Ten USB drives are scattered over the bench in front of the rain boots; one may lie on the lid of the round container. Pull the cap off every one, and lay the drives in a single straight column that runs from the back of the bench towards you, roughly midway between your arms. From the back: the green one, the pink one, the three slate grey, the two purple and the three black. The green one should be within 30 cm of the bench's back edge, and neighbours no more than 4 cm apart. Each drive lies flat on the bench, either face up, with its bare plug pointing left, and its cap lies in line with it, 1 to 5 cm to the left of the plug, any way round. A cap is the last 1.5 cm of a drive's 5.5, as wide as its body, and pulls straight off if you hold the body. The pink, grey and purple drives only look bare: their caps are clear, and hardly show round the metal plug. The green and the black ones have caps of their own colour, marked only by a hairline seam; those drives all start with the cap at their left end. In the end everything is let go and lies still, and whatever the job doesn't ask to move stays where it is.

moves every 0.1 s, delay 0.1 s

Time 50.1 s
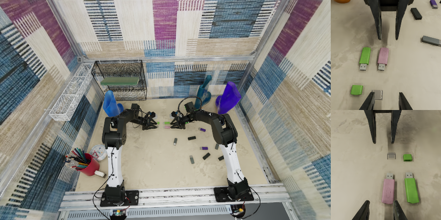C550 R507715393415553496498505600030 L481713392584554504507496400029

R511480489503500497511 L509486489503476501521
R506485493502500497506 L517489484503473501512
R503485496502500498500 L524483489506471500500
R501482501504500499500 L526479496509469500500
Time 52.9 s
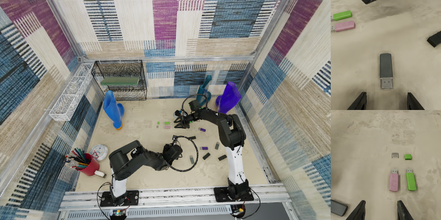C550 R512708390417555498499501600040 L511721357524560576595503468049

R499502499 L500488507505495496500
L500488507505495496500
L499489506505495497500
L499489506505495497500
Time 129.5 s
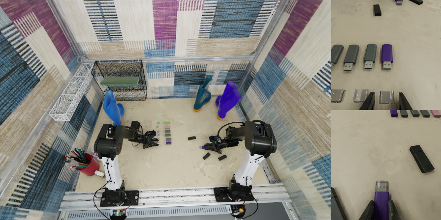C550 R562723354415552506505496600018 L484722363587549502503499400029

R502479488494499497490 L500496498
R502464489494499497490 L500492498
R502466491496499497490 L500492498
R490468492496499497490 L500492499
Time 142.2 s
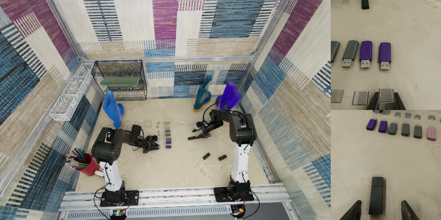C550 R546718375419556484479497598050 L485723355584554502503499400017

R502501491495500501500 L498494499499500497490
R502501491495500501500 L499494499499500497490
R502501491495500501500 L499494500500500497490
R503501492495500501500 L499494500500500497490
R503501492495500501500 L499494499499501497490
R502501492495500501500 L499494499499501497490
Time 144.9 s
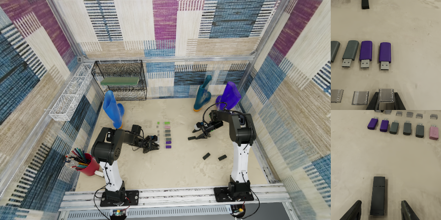C550 R546719374419556483478499598050 L485723355584554502503499400017

R493516490497501501500 L499496502500500497490
R494517492497501501500 L499496502500500496490
R494514495 L499497502500501497490
R495512494497501502500 L498498502500500497490
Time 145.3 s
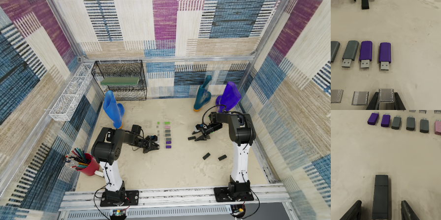C550 R546723373419556483479499598050 L485723355584554502503499400017

R497509494497500501460 L498498502500500497514
R498509494498500500460 L498498501500500498513
R499509494498500499477 L497498501500500498510
R500509494498499499491 L497498501
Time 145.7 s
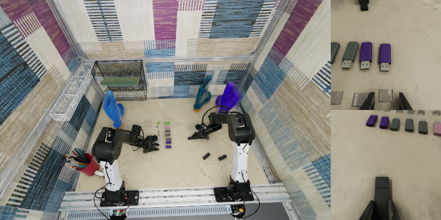C550 R545723373417554484480499598018 L485723355585553501502499400029

R500509493498499498492 L497498501
R500509493498499498492 L497498501
R500494493497499498490 L497493501
R500479493498499498490 L497489501
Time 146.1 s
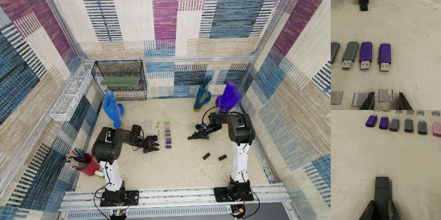C550 R545723373417553484480499598018 L485723355585553502503499400029

R500465493498499498490 L498484501
R500464495 L499484502
R489460491500501499490 L499484502
R479462484500503499490 L499485503
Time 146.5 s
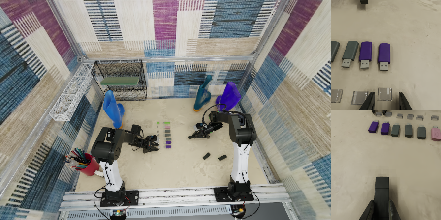C550 R545718373417554483480500598018 L485723355585553501503497400029

R478470481498503499490 L499487503502500498500
R472479480498504499490 L499487504503500498500
R469488482499506500490 L499487504503500498500
R469494480499507500490 L499487504503500498500
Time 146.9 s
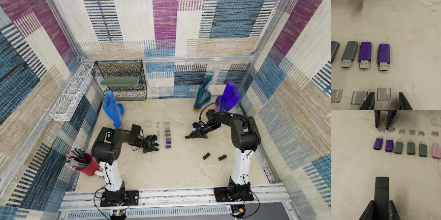C550 R536711366418555484482502598018 L485722355585553501503497400029

R465492482501507501490 L499487504503500498500
R464490488503508501490 L499487504503500498500
R466491491503508501490 L499487504503500498500
R465492491503508500490 L499476504503500498500
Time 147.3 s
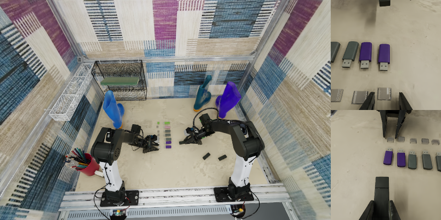C550 R526711357418555485484504599018 L485722355585553501503497400029

R464493492503509500490 L500467502
R463493491504509501490 L501462500
R465498494504509501490 L510479490
R469501499505509502490 L517499481497501501500
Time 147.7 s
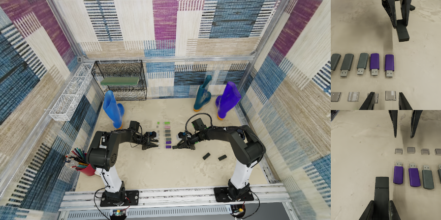C550 R515712350418556486488506599018 L484712357585552505504503400029

R474502503505509502490 L521514476495501502500
R478502504505508502490 L521517478496500502500
R482503505504507502490 L515513489499498503500
R486506505503506501490 L511511497501497503511
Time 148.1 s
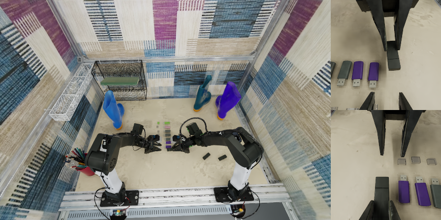C550 R506714348417556492493504600018 L490714349585553499501497400029

R490508504503505501490 L510510501502498502511
R492508504503504501490 L508511500501498502507
R493506503503504501490 L507513498500498502500
R493506503503503501490 L507515497499498503500
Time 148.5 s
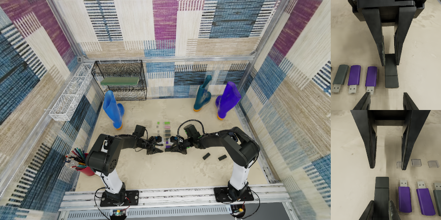C550 R504717348417556494495504600018 L493714349585552501502499400040

R493505502503503501490 L507517496499498503500
R493506502502502501490 L507518497499499503500
R495504502502502501490 L504517497498499503500
R497502503502502501490 L502515498498499503500
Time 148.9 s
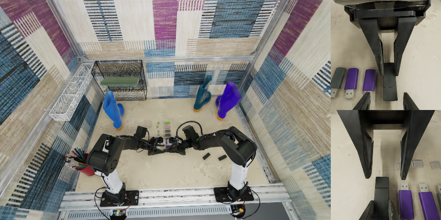C550 R502719347417556495497504600018 L495716349585553502502500400040

R498499503503502501490 L501512498498498503500
R498498503503502501490 L501512498499499503500
R499499502503501500490 L501512497499499502500
R499499502 L501512497498499502500
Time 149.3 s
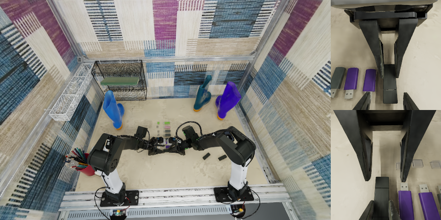C550 R502719348417556496497504600018 L495716349585553502502500400040

R499499501 L501512496498499502500
R499499501 L501512496498499503500
R499499501 L501512496498499503500
R499499501 L501512496498499503500
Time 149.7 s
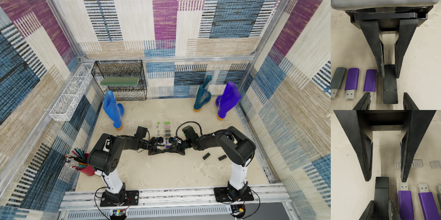C550 R502719348417556496497504600018 L495716349585553502502501400040

R499499501 L501512496498499503500
R499498501 L501512496498499502500
R499498501 L501512496498499502500
R500498502 L501512496498499502500
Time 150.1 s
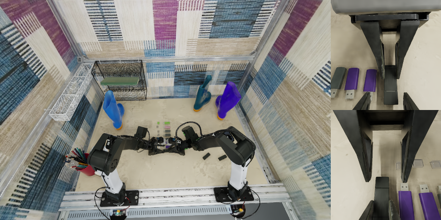C550 R502720348418556496498503600018 L495716349585553503503501400040

R500497502 L501512496498500503500
R500497501 L500512496498500503500
R500498501 L500512495498500503500
R500498501 L501512495497500503500
R500497501 L500512495497499503500
R500497501 L500512495497499503500
R500498501 L501512495498500503500
R500497501 L501512495498500503500
R500498501 L500512495498500503500
R500497501 L500512496498500503500
R500497501 L500512496498500503500
R500497501 L500512496497499503500
R500497501 L500512496497499503500
R500497501 L500512496497500503500
R500498501 L500512496498500503500
R500497501 L500512496498500503500
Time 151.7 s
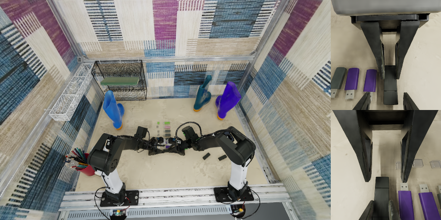C550 R502720348418556497498502600018 L495716349585553503503501400040

R499497501 L501511496498499502500
R499497501 L501511496498499502500
R499497501 L500512496498500502500
R499497501 L501511496498500503500
R499497501 L501511496498500503500
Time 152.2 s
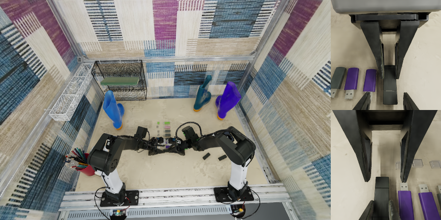C550 R501720348417556497498502600018 L495716349585553503503501400040

R500498501 L501511496498500502500
R500498501 L501511496498500502500
R500498501 L500511496498500503500
R500498501 L501511496498500503500
R500498501 L500511496498500503500
R500498501 L501511496498499502500
R500498501 L501511496498500502500
R500498501 L500511496498500503500
R500498501 L501511496498500503500
R500498500 L501511496498500502500
R500498500 L501511496498500502500
L500513496498500503500
L499515495498500503500
L498515495498500502500
L498516495498500502500
